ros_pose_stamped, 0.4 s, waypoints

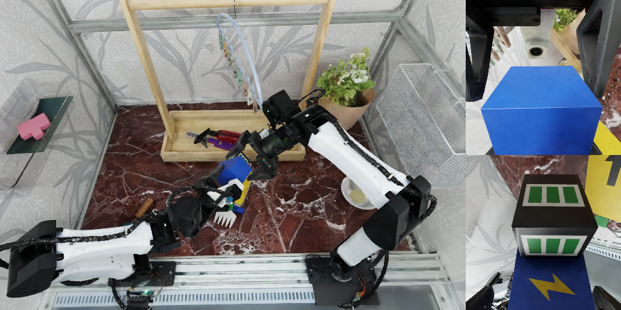R 222 -8 274, -15 76 -63, -43 -63 -65, 84. L 214 30 235, 84 -54 -8, -45 -61 -65, 54. Camera -145 2 867, 56 1 -83, -2 -100 -3
right_pose: {position: {x: 0.2220, y: -0.0080, z: 0.2741}, orientation: {x: -0.887, y: 0.169, z: 0.162, w: 0.398}}
right_gripper: {position: 0.0837}
left_pose: {position: {x: 0.2138, y: 0.0301, z: 0.2348}, orientation: {x: -0.589, y: 0.439, z: -0.677, w: 0.048}}
left_gripper: {position: 0.0540}

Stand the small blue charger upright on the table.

right_pose: {position: {x: 0.2240, y: -0.0060, z: 0.2658}, orientation: {x: -0.889, y: 0.174, z: 0.164, w: 0.391}}
right_gripper: {position: 0.0823}
left_pose: {position: {x: 0.2138, y: 0.0301, z: 0.2345}, orientation: {x: -0.588, y: 0.440, z: -0.677, w: 0.049}}
left_gripper: {position: 0.0134}
